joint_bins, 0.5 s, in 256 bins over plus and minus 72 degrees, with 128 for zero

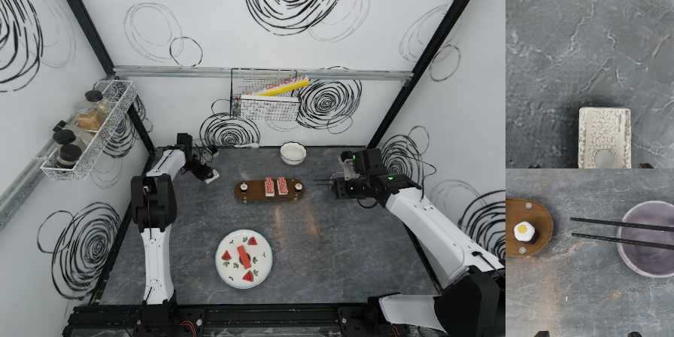R joints 9 81 69 -43 2 3, 364 -250 194, 57 5 -82, 11 -99 1, 49. L joints 2 139 115 -44 21 46, 555 256 45, 37 -36 -86, -74 -68 -4, 58. Camera -57 67 800, 64 -2 -77, -1 -100 1

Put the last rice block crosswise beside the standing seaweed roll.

126 126 126 128 127 126 139 128 129 128 128 128 127 163
